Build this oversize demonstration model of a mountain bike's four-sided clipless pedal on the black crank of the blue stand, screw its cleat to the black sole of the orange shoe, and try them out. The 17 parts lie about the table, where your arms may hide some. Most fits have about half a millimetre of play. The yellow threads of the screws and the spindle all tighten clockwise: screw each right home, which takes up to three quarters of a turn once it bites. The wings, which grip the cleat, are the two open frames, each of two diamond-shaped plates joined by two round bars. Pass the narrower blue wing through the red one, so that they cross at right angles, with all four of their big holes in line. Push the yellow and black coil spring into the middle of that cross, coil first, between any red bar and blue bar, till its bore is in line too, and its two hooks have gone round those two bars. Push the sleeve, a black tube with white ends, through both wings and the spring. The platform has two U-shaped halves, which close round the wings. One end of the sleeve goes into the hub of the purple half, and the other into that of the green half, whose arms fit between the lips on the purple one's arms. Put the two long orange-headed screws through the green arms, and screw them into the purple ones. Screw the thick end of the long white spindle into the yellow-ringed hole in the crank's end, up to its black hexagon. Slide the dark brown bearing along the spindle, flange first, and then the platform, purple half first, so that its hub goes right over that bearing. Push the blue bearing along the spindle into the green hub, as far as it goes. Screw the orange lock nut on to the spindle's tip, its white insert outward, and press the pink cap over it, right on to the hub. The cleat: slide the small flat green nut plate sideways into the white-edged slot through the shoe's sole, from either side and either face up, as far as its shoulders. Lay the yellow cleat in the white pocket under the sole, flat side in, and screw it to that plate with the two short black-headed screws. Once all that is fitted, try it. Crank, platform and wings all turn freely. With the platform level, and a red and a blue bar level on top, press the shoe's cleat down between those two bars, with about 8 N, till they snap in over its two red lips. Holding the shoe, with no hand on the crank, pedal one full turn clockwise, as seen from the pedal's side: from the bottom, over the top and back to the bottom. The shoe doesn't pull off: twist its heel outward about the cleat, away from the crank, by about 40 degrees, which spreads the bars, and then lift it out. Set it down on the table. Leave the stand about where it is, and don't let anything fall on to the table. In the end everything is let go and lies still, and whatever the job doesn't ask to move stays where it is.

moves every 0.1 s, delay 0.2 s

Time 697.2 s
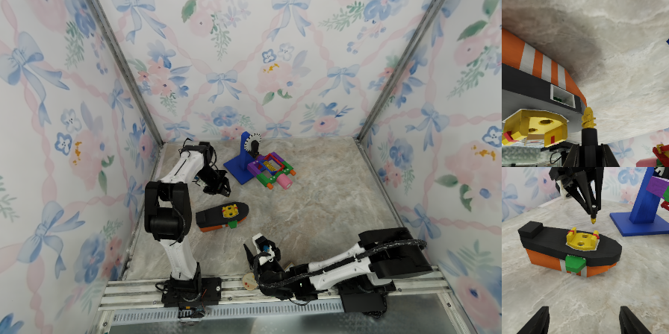C552 R501682312450525583586499551056 L478683360549587492537487592016

L501484468486492496490
L501484470487493496490
L501485474489494497490
L500488479491495497490
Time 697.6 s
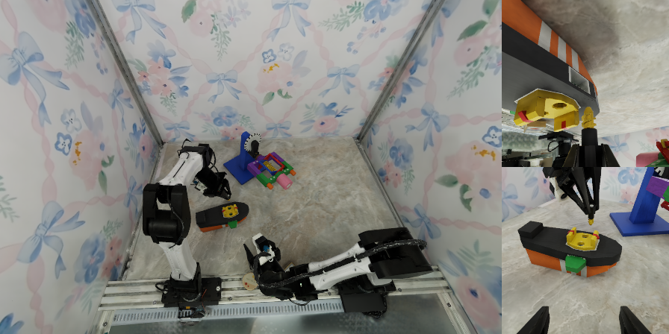C552 R501682312450525583586499551056 L479682356552585488532493594017

L499492481492496498490
L499496482493496498490
L499497484494496498490
L499495486495496498490
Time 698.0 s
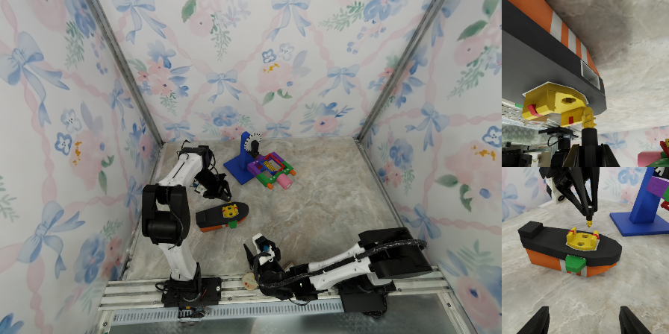C552 R501682312450525583586499551056 L479682354553584486530497595017

L500491489496497498490
L500489489496497499490
L500488489496497499490
L500488488496497499490
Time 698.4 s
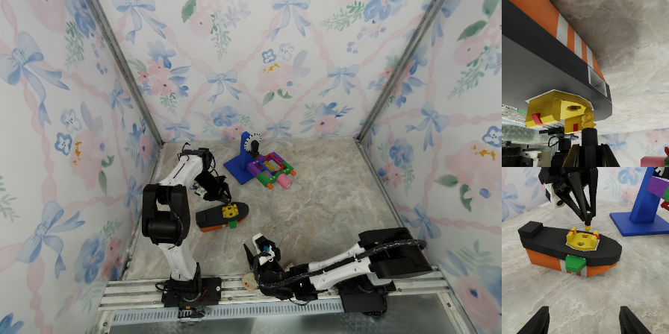C552 R501682312450525583586499551056 L479684353553583485530498595017

L500488488496497499490
L500489489496498499490
L499493490496498499490
L499497493496499499490
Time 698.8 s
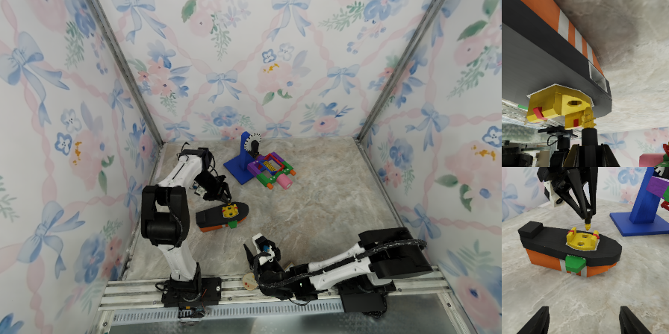C552 R501682312450525583586499551056 L479682352554583486529498596016

L499500496
L500500498
hold
hold
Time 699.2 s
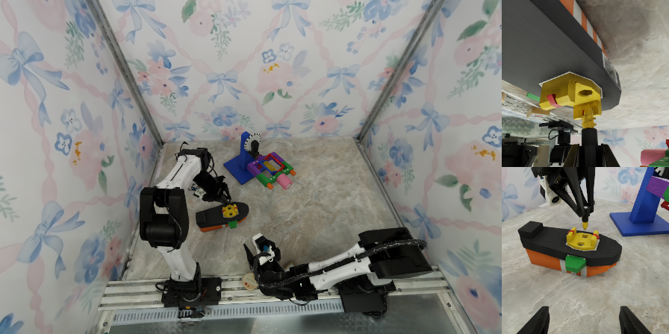C552 R501682312450525583586499551056 L479680350555582484527501596017

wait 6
L500504501500500500508
L500507501
L500509500
L500511501
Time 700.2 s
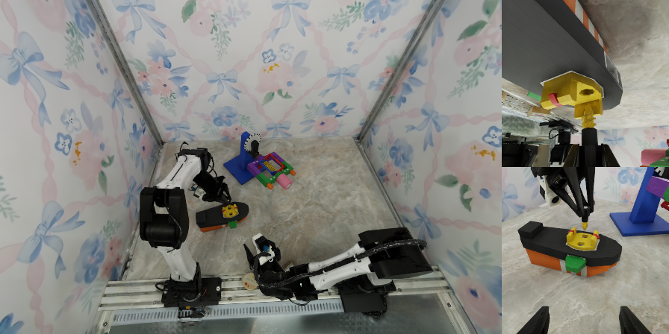C552 R501682312450525583586499551056 L479681350555582484527501596017

L500511502
L501511503501500499500
L501511503
L501511504
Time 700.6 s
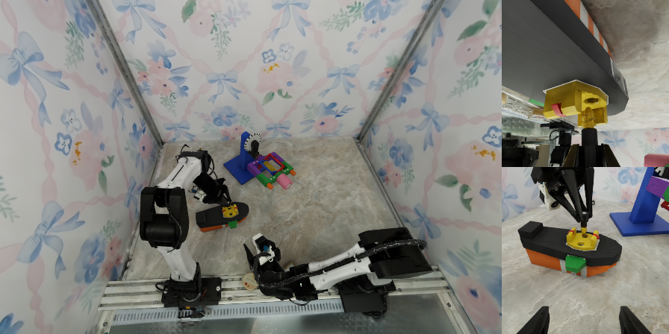C552 R501682312450525583586499551056 L479683349555582483527502596017

L500512504
L500513503
L500514503501500499500
L501514503
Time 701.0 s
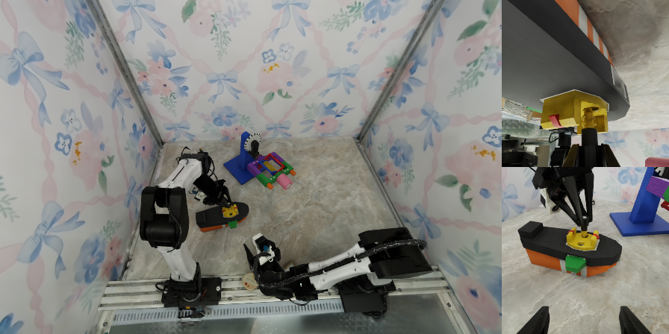C552 R501682312450525583586499551056 L479685349555582484527501596017

L500511502
L501511502
L500511502
L500511502
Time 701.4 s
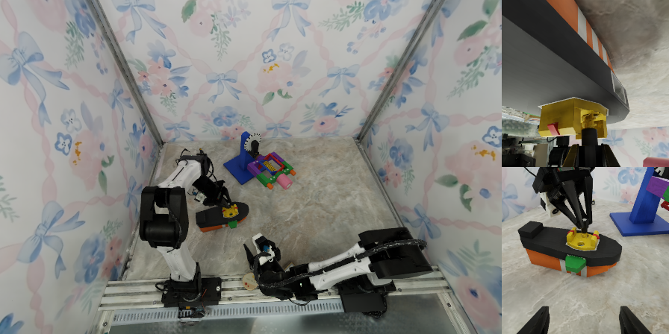C552 R501682312450525583586499551056 L479686349557581485526500597017

L500511502
L500511502
L500511502
L499511502
L499511502
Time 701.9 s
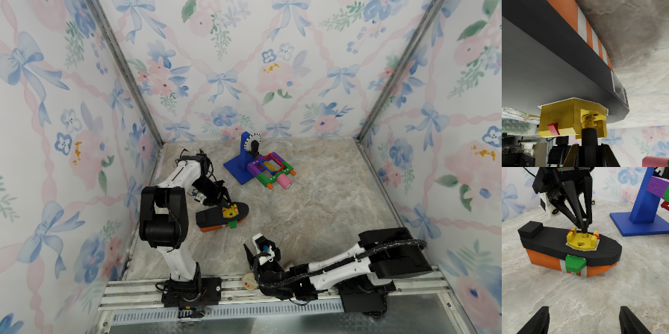C552 R501682312450525583586499551056 L479686349558580485525500597017

L499511502
L499511502
L499511502
L499511502
L500511501
L501510501500500501500
L501510501
L502510502
L502510503
L502510504
L502510504
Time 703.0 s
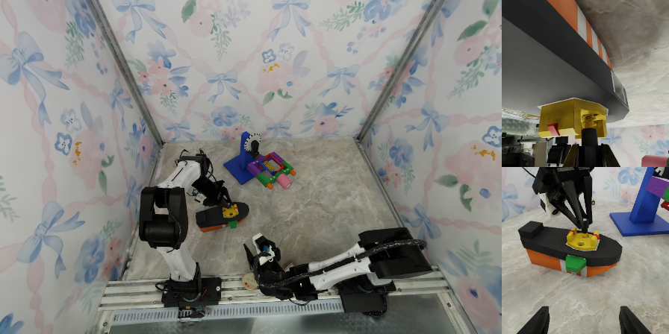C552 R501682312450525583586499551056 L479686349558580485525500597017

L502510503
L502510503
L501507501
L501503501
hold
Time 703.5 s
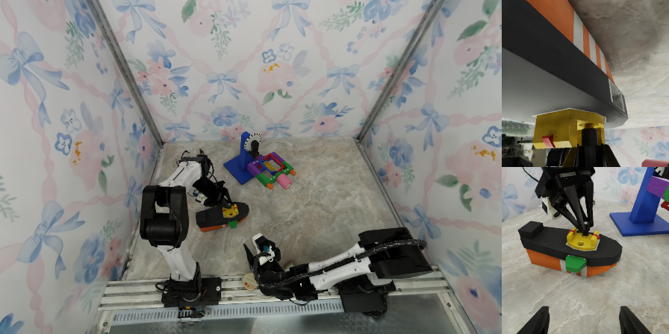C552 R501682312450525583586499551056 L480688350558580485525500597017

hold
hold
hold
L501500501501501500514
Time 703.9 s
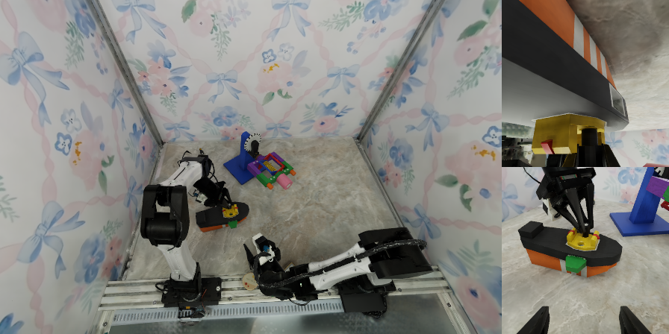C552 R501682312450525583586499551056 L480689350557581485525501597017

L501499501501501500510
L500499501500501500505
hold
hold
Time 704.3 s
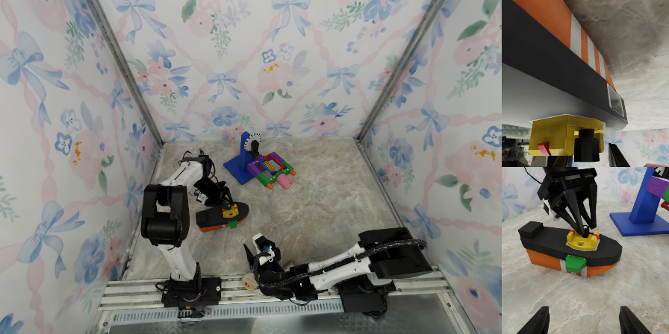C552 R501682312450525583586499551056 L480689350557581485526500597028

L499498500
L496491500500500501500
L494486500
L494480499501502504500
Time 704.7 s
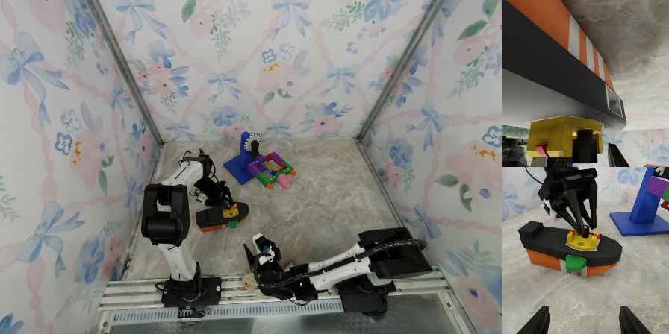C552 R501682312450525583586499551056 L480689350557581485526500597027

L494477496502504507500
L494481493504507513500
L495484491505510517500
L497489490507512520500
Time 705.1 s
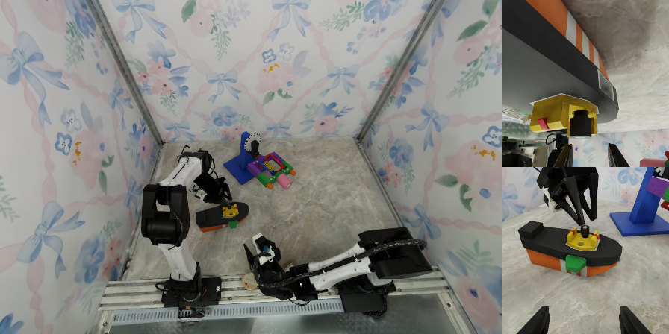C552 R501682312450525583586499551056 L479684352553583484527501596027

L495491492509512522500
L493493494511511522500
L492492498512510523500
L492491501514509522500
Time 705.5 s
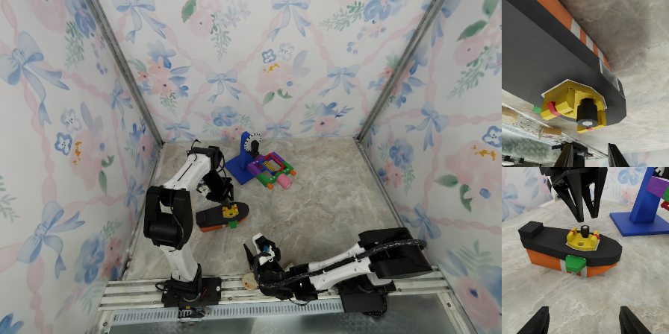C552 R501682312450525583586499551056 L481683349535592483540502591027

L491490504515508522500
L491494505514505518500
L491497507513503514500
L492500508512502511500
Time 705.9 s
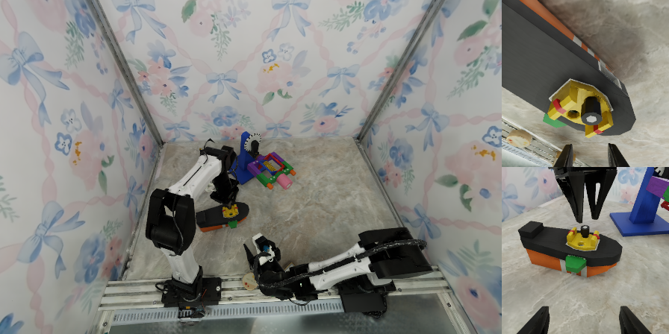C552 R501682312450525583586499551056 L481682348514598488552503586027

L493504507511502510500
L495503505508501507500
L495500505507500504500
L496497505506499502500
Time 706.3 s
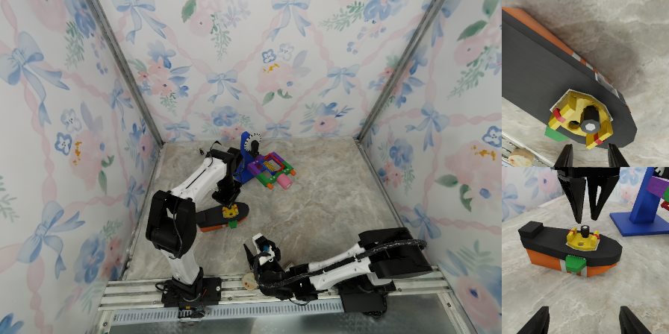C552 R501682312450525583586499551056 L480683349503600494555503583027

L496497503505498502500
L496497502504498501500
L497497501504499501500
L498497501503499501500
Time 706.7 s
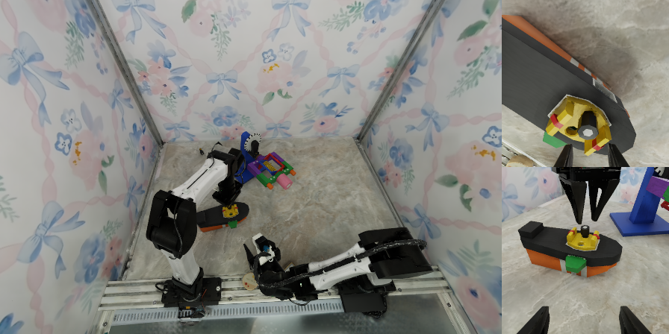C552 R501682312450525583586499551056 L480684350501600497556502583027

L498497501
hold
hold
hold
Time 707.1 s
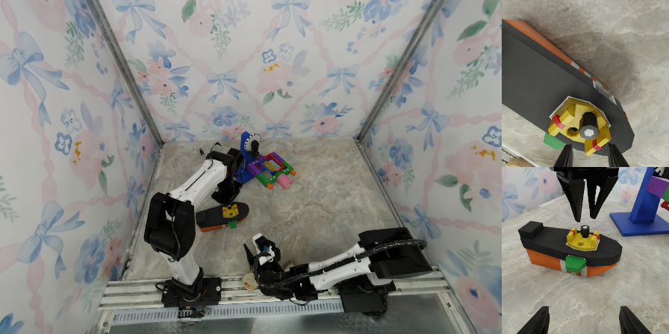C552 R501682312450525583586499551056 L479683350500600500555501584027

hold
L500503500
L500506500500500499500
L500506500
L500507500
L500506501
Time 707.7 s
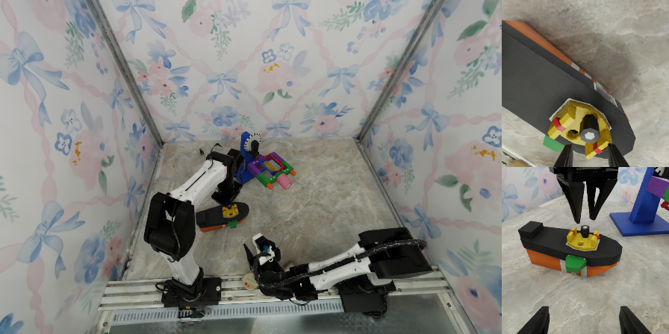C552 R501682312450525583586499551056 L479684350499600499554501584027

L500505501
L500503501
hold
hold
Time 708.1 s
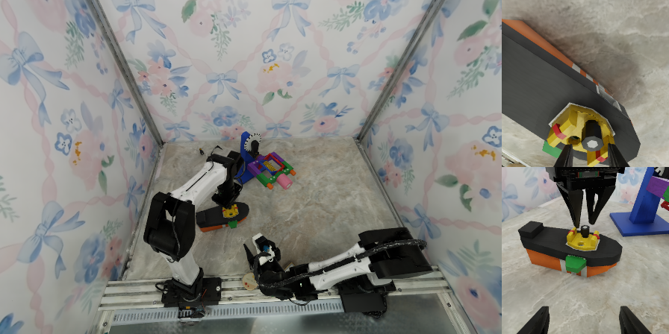C552 R501682312450525583586499551056 L479686349499600500554501584027

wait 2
L500502500
L501504500499500498500
L501505500
L501505500
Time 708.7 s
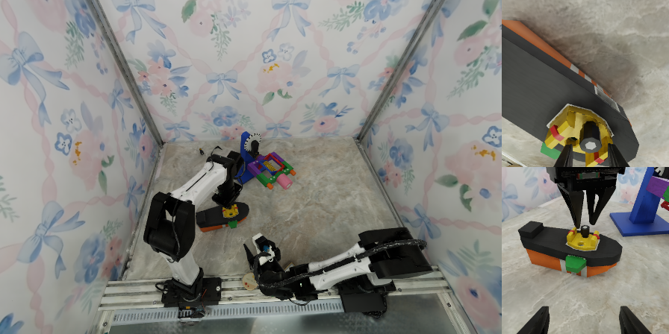C552 R501682312450525583586499551056 L479686350500600500554500584027

L501506500
L501506501
L501505501
L501503501
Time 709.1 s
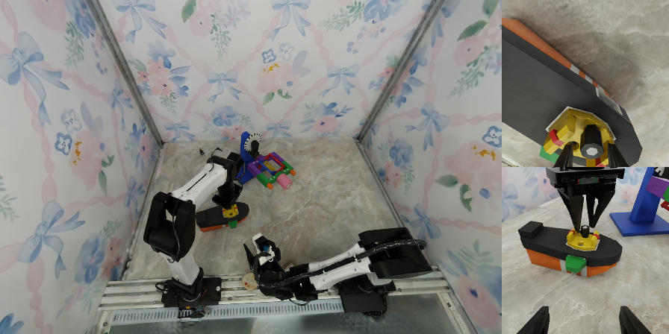C552 R501682312450525583586499551056 L479688349500600500554500584027

L501502501
hold
hold
hold
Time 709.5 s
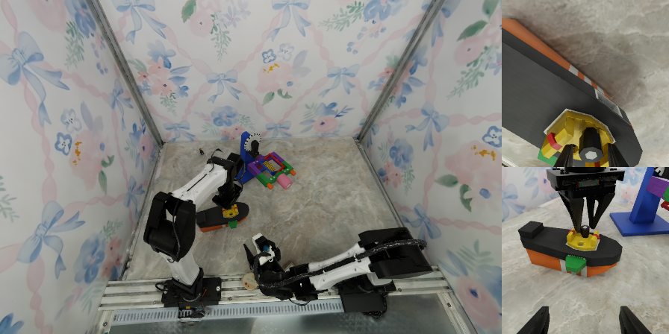C552 R501682312450525583586499551056 L479689349500600500554500584027

hold
hold
hold
hold
hold
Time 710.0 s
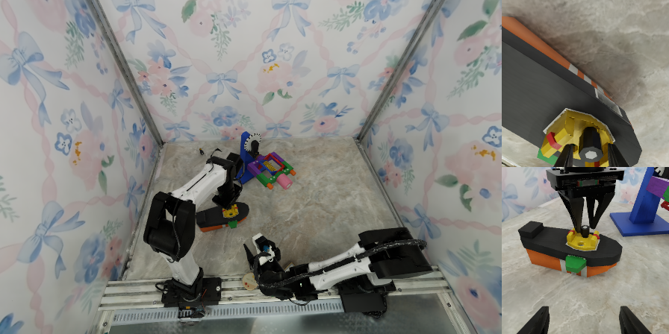C552 R501682312450525583586499551056 L479689349502600500554499584027

L500501500500501500495
L500501500500501500495
L500501500500500500495
L500501500500500500495
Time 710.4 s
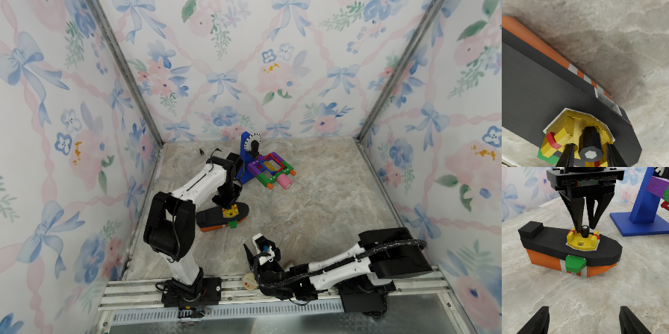C552 R501682312450525583586499551056 L479689349502600500555499584024

L499501500500500500495
L499501500500500500495
L499501500500500501495
L499501500500500501495
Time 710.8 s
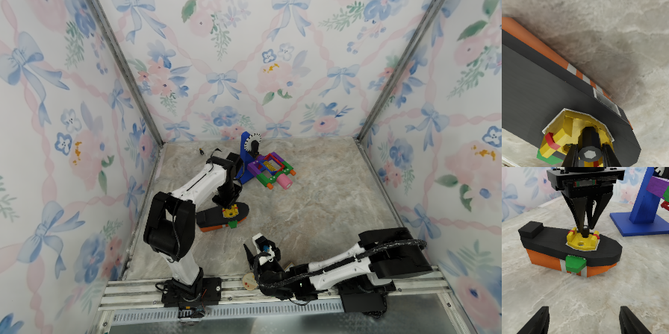C552 R501682312450525583586499551056 L479689350502600500555499584018

L499501499500500501495
L499501500500500501508
hold
hold
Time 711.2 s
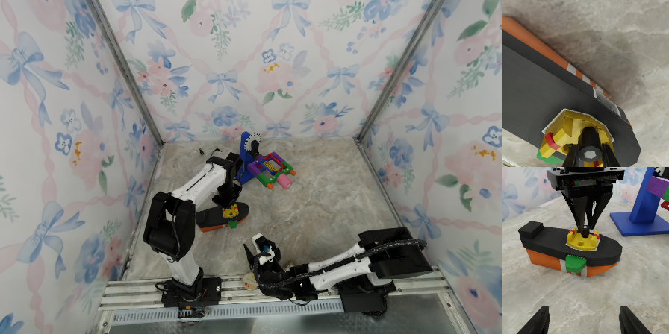C552 R501682312450525583586499551056 L479689350502600500555499584018

hold
L500502500
L501502499500501503500
L501502499500522503500
L499502500500544503500
L499503500500562503500
L499503500500571503500
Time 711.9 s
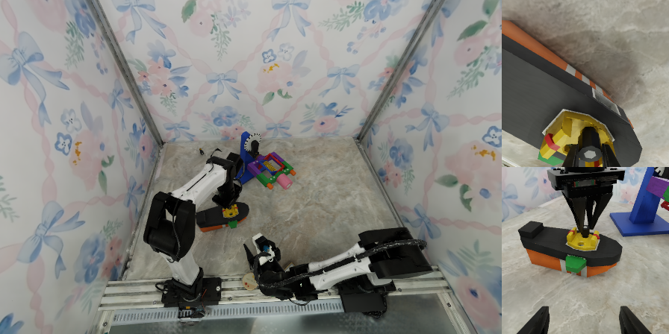C552 R501682312450525583586499551056 L479689350502600500562499579018

L499503500500576503500
L499503500500578503500
L500503500500580503500
L500503500500580503500
